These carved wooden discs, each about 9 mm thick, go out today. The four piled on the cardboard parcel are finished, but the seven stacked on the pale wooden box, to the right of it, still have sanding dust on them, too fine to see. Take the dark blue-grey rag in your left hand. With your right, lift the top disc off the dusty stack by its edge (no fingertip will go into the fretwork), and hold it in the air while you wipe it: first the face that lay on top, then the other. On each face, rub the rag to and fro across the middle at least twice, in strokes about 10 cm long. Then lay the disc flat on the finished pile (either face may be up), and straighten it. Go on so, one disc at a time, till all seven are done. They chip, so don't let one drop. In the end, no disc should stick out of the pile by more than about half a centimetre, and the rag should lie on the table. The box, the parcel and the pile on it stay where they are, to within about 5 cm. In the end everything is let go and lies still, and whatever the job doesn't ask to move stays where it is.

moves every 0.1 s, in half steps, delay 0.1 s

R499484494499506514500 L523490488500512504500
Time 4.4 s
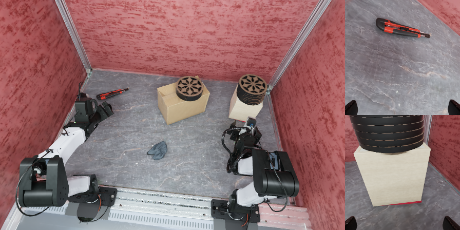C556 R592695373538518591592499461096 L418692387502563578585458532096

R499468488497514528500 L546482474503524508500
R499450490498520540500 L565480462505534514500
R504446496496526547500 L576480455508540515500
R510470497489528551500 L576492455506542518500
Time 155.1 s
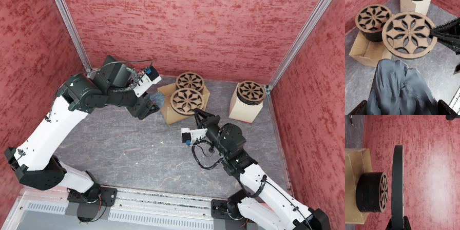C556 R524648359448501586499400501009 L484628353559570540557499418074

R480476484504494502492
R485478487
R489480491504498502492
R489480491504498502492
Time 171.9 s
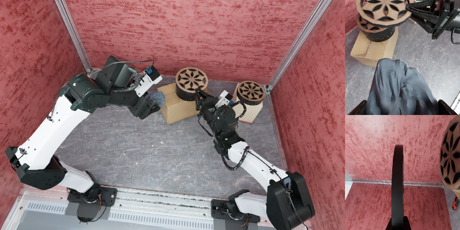C556 R527644382462491592497600508009 L485629354559570541558500419074

R508586558481506494492 L500496498
R504578540481504494492
R503576528481502494492
R502580520483500494492
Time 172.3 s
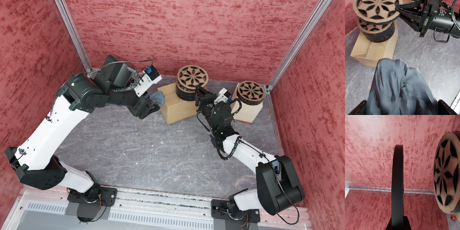C556 R528648390466491594497600508009 L485628353559569541558500418074

R502586520481500494492
R502592518479498492492
R501590512477498492492
R501590510477496492492
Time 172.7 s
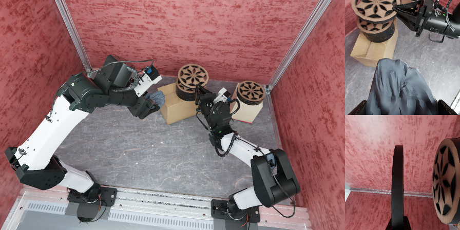C556 R529650393468489594496599511009 L485628353559569541558500418074

R499592508477496492492
R497598508475496490492
R495602509473496491492
R496598504473496491492
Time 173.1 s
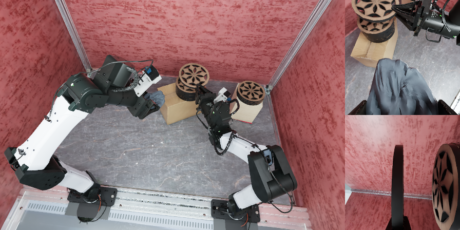C556 R529651394468487594496599512009 L484628353559569542558500418074

R496592500473494491492
R498588498473494491492
R498588498473494491492
R496590498471494491492
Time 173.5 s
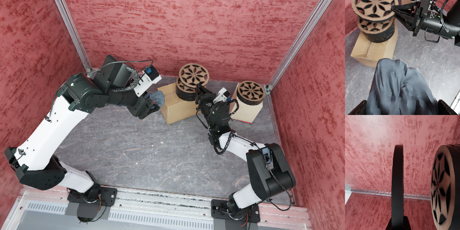C556 R530652395469487594496599513009 L484628353559569542558500418074

R494592497471494491492
R494588497473496491492
R494578499475496490492
R494554501481496494492
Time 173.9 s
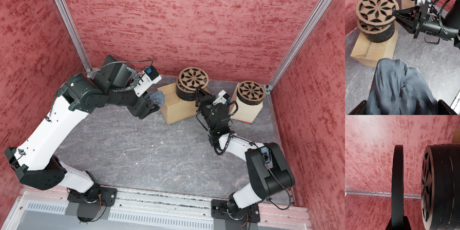C556 R530659395468494595498600505009 L484628353559569541558500418074

R496528500487498495492
R500514498494500499492
R500506500
hold
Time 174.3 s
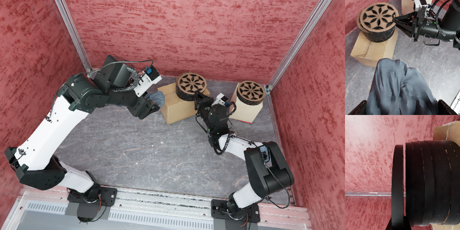C556 R529664395467500594500600500009 L484628353559569541558500418074

R502494500
R502494500
R500494500
R500494500
R500494500
R500494498
R500494498
R500494498
R500494498
R500494498
R500496500
R500496500
hold
R500498500
R500498500502500500540
R500498500502500500540
R500500500500500500531
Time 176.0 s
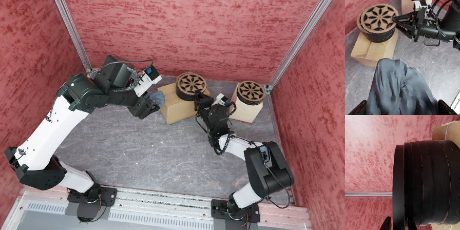C556 R529663395467499594499600501048 L485628353559569541558500418074

R500506500
R503510488
R505514473494502499500
R510514459492504497500
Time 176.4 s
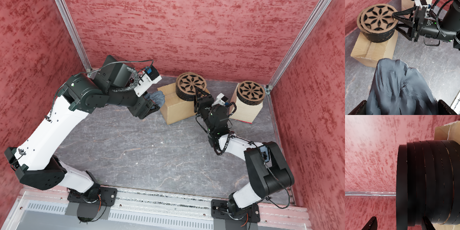C556 R530664393467500594500600500050 L485628353559569541558500418074

R514508454490508497500
R512508455485510495500
R510518459481512494500
R511528471479512492500
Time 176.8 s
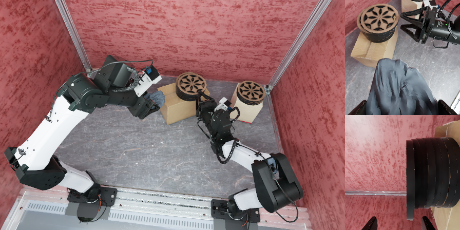C556 R531659386469499595499600501050 L485628353559569541558500418074

R507534493479510494460
R505538512481506494460
R500534520483504494477
R498524520487502495500
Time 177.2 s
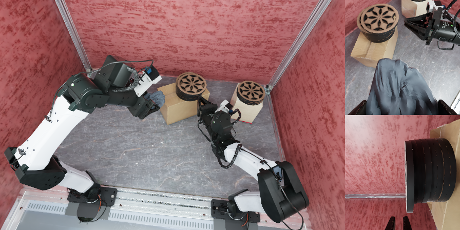C556 R532661384472504596501600496009 L485628353559569541558500418074

R494516523490502497500
R494512523492502497500
R493512527494502497500
R495514527494502497500
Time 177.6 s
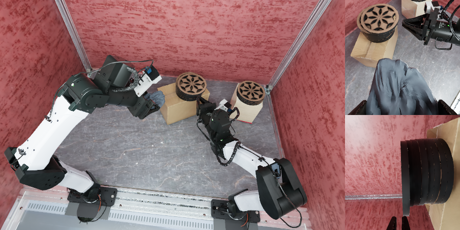C556 R531661386472505596501600495008 L485628353559569541558500418074

R496512520494502497500
R497508514
R497504512
R499504510
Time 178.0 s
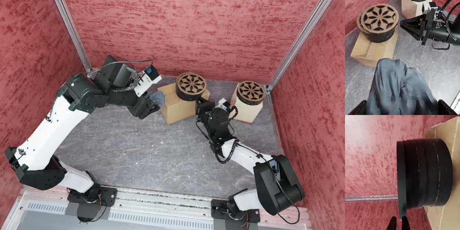C556 R530663387472506596502600494008 L485628353559569541558500418074

R499504510
R499504510
R499508510
R501512506
R500512502
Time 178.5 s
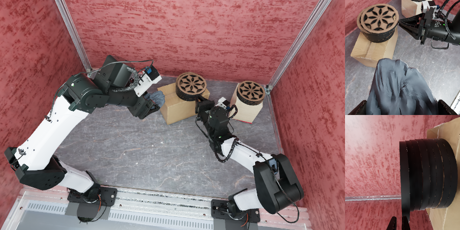C556 R530662389472507596502600493008 L485628353559569541558500418074

R500506500
hold
hold
hold
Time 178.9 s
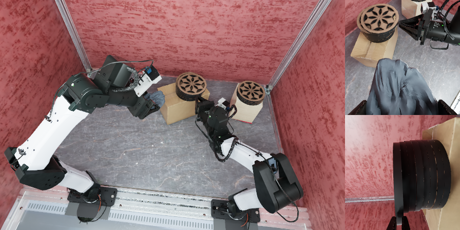C556 R530663389473509596502600492008 L485628353559569541558500418074

hold
R499498508
R497498514
R494496521
R494498521
R494496521
R496498520
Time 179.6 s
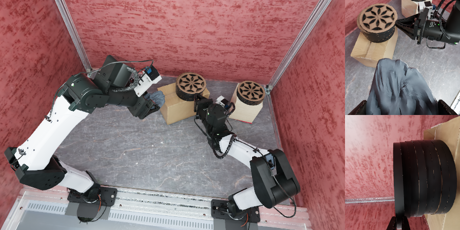C556 R529663392473509596503600491008 L485628353559569541558500418074

R496500522
R496502522
R497500514
R501500506
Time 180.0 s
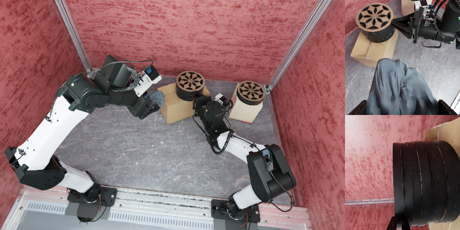C556 R528664395473509596503600491008 L485628353559569541558500418074

R505504489
R508510479
R513504465
R516498452
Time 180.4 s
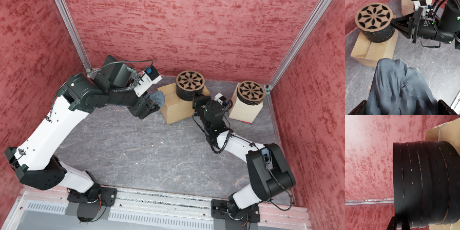C556 R528664395473508596502600492008 L485628353559569541558500418074

R540492456490504501540
R561484466480510500540
R582496480470514501540
R590510491464516501540
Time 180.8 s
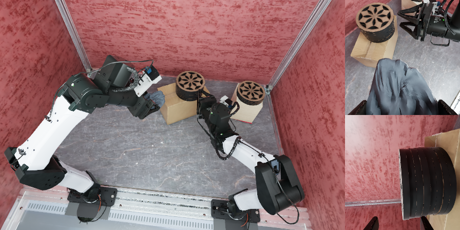C556 R537660390478513597502599487055 L485628353559569541558500418074

R584522498460514502540
R578530499458512502522
R576530497458510504506
R576526495460512504500
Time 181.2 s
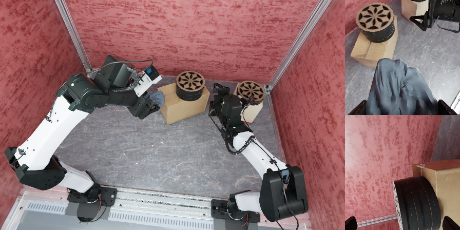C556 R552661392489529595500596471095 L485628353559569541558500418074

R576528495460512504500
R572534497458510504500
R574544499456510506500
R574548499456512506500
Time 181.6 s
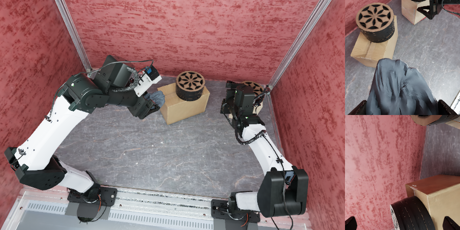C556 R566661394498544590496590456095 L485628353559569541558500418074

R572548497456512504500
R570544497458510504500
R570542497458510504500
R572544495458510504500
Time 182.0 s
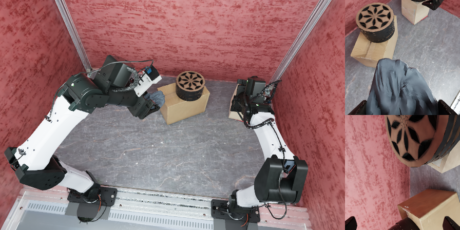C556 R580664397506559581490581442095 L485628353559569541558500418074

R572546495458510504500
R568546493458510504500
R543542488466506503500
R533544485468506503500
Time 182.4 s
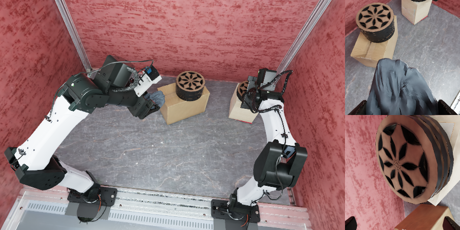C556 R592667400512571570484571431095 L485628353559569541558500418074

R529544483470506503500
R535540489474508502500
R535536487478508502500
R521538484484504502500
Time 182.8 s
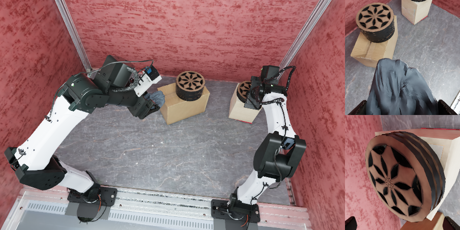C556 R597671400513577562481563425095 L485628353559569541558500418074

R509536485492502499500
R503536488
R503540488498500498500
R503532492
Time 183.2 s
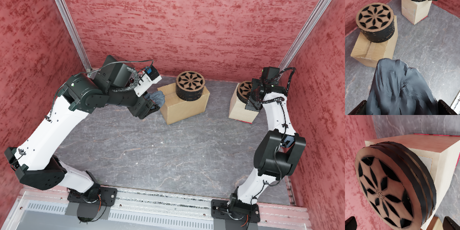C556 R598676399513579560481561423095 L485628353559569541558500418074

R503524494504500498500
R504516496506500497500
R503510494506500497500
R501500494
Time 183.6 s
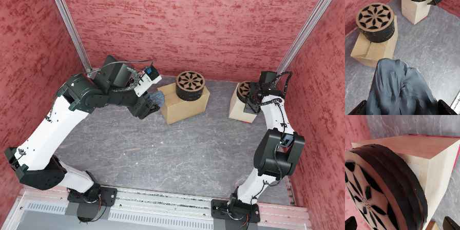C556 R598681400513579560481561423095 L485628353559569541558500418074

R501492494
R501492492
R501494488
R501494488
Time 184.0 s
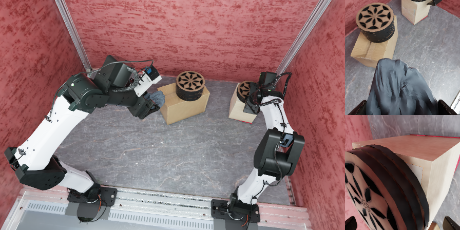C556 R598680400514578561481562424095 L485628353559569541558500418074

R501494490
R501494494
R502500496
R504504498
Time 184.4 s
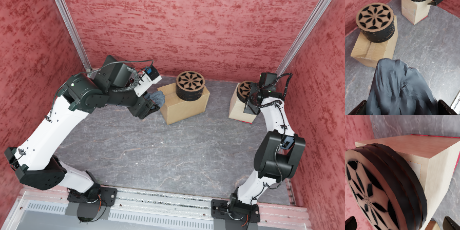C556 R598679399514577562482563425095 L485628353559569541558500418074

R504504500
hold
hold
hold
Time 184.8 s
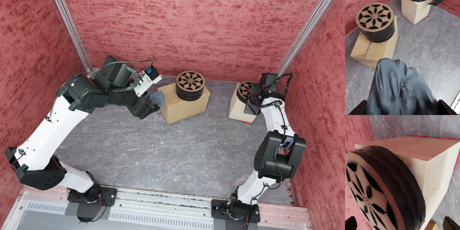C556 R598679399514577562481563425095 L485628353559569541558500418074

hold
R495526492496500502500
R495550486490500503500
R492554479486500503500
R492542479486500503500
R489528465490500503500
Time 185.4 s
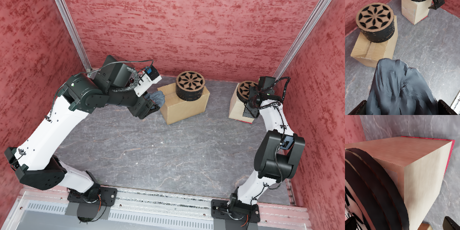C556 R598684397514579559481561423096 L485628353559569541558500418074

R483528443488500503500
R479528426488500503500
R478528420486500503500
R485506449494500503500
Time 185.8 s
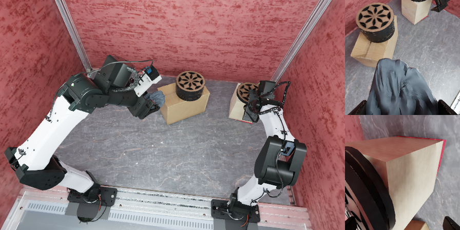C556 R596684390514578560481562424096 L485628353559569541558500418074

R492486479500500500500
R496476496510500499500
R498470500518500496500
R498464502526500496500
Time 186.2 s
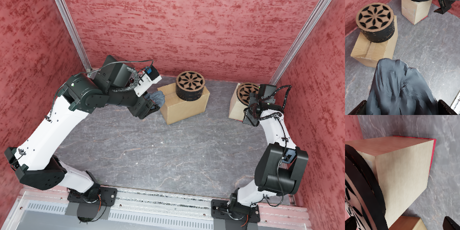C556 R595682387515577563482564426096 L485628353559569541558500418074

R499460506529500493500
R501458512539500490500
R502454516547500489500
R502456518555500487493
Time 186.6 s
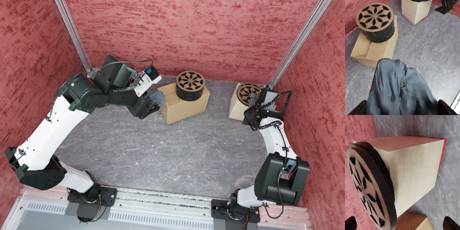C556 R595679385517566573484575436096 L485628353559569541558500418074

R504450526561500486493
R505452528565500486488
R505450530567500484492
R505450530571500483488
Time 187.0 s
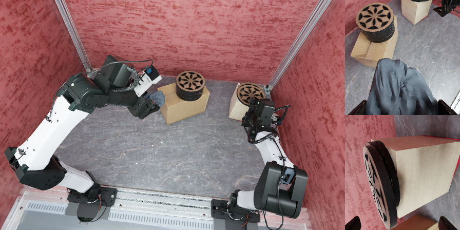C556 R595680385521547586489588454082 L485628353559569541558500418074

R503446530573500483492
R503448528575498483488
R502454526573498483492
R500458524559498486483
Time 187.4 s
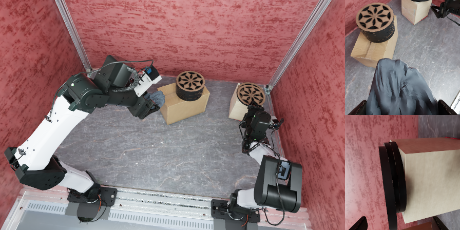C556 R596682387523521595495598479068 L485628353559569541558500418074

R500450522545498490487
R500448518533498493493
R498464516524498496500
R497490514514498499500
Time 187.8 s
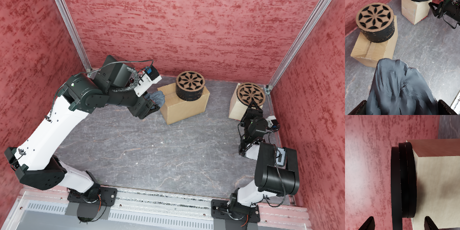C556 R596678390524505597499600495055 L485628353559569541558500418074

R497504514508498499500
R497500512506498499500
R497494510506498499500
R495492509506498499500
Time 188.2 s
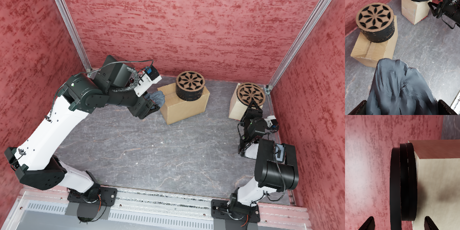C556 R597679390524504597499600496055 L485628353559569541558500418074

R495494509506498499500
R495496509
R497496508
R499494506
